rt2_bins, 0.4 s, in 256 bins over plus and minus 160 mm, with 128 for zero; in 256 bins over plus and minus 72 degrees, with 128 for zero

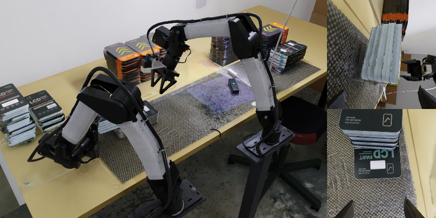R 396 -19 129, 4 54 -84, 99 -14 -5, 60. L 362 269 83, 56 -80 -21, 11 -18 98, 92. Camera -434 589 816, 63 -48 -61, -61 -79 -1

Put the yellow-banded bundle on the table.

0 130 126 129 129 127 128 90 129 128 128 128 128 128 0
